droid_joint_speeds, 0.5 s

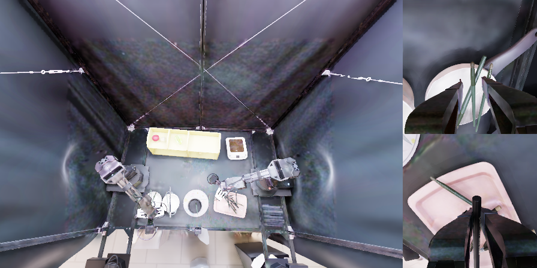R joints 11 0 34 8 51 44, -92 -155 69, -12 5 -99, 79 -60 -13, 3. L joints -45 0 35 -12 66 44, -207 309 78, 1 27 -96, -10 96 27, 20. Camera -216 3 1248, 44 -1 -90, 2 -100 2

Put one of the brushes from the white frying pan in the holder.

[0.00, 0.00, 0.00, 0.00, 0.00, 0.00, 1.00, 0.00, 0.03, 0.07, -0.01, -0.09, 0.02, 0.66]
